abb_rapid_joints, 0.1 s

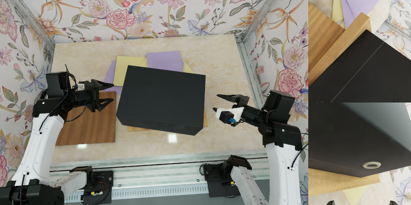R joints -16 52 51 -48 -54 -93, 245 -233 244, 60 67 -44, 70 -18 69, 52. L joints 0 77 64 -41 53 -73, 318 176 229, 37 -79 -49, 63 -17 76, 59. Camera 18 22 857, 37 -2 -93, -6 -100 0
T_ROB_R: MoveAbsJ [-16.5,51.6,50.8,-48.1,-54.2,-92.7], vmax, fine, tool0;
T_ROB_R: g_MoveTo 51.5;
T_ROB_L: MoveAbsJ [0.0,77.0,63.9,-40.6,52.6,-73.1], vmax, fine, tool0;
T_ROB_L: g_MoveTo 58.6;

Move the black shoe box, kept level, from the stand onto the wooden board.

T_ROB_R: MoveAbsJ [-16.2,51.9,52.2,-52.8,-56.2,-96.0], vmax, fine, tool0;
T_ROB_R: g_MoveTo 50.3;
T_ROB_L: MoveAbsJ [0.4,76.9,64.6,-41.6,55.4,-75.5], vmax, fine, tool0;
T_ROB_L: g_MoveTo 58.2;
